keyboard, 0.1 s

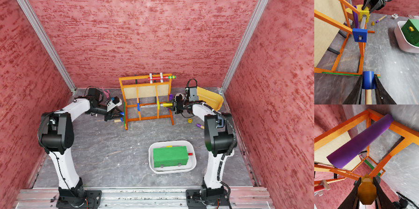R 67 752 614, -72 53 44, 8 70 -70, 24. L -212 764 549, 81 56 13, 20 -5 -98, 24. Camera 883, 0 77 63, 100 0 0

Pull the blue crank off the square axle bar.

R> x13 L> x13
